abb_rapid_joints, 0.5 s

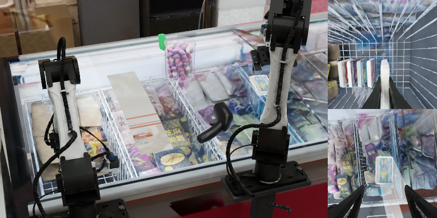R joints -31 108 73 -30 -12 -22, 396 -425 493, 47 -4 -88, -11 -99 -1, 85. L joints -2 149 61 0 21 88, 321 157 209, 2 -36 -93, -100 1 -2, 15. Camera -874 312 1351, 78 -25 -58, -30 -95 0
T_ROB_R: MoveAbsJ [-30.6,107.7,73.2,-29.7,-11.9,-21.8], vmax, fine, tool0;
T_ROB_R: g_MoveTo 85.0;
T_ROB_L: MoveAbsJ [-2.3,148.9,61.3,-0.1,20.9,88.3], vmax, fine, tool0;
T_ROB_L: g_MoveTo 14.9;

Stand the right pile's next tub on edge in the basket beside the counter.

T_ROB_R: g_MoveTo 85.9;
T_ROB_L: MoveAbsJ [-1.6,157.6,65.8,3.1,19.7,88.5], vmax, fine, tool0;
T_ROB_L: g_MoveTo 12.7;
